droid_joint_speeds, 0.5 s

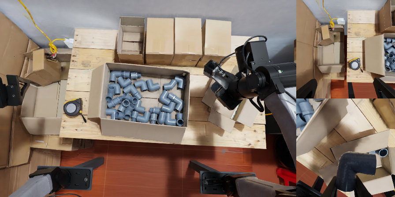R joints 10 93 83 -74 -3 -36, 305 -244 139, 8 9 -99, 71 -70 0, 26. L joints 11 76 100 -83 6 10, 280 352 301, 50 0 -86, 0 -100 0, 92. Camera 154 -2 753, 21 0 -98, 3 -100 0

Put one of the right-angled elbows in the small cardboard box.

[-0.26, 0.02, -0.15, 0.10, -0.03, -0.43, 0.79, 0.00, 0.00, 0.00, 0.00, 0.00, 0.00, 0.00]
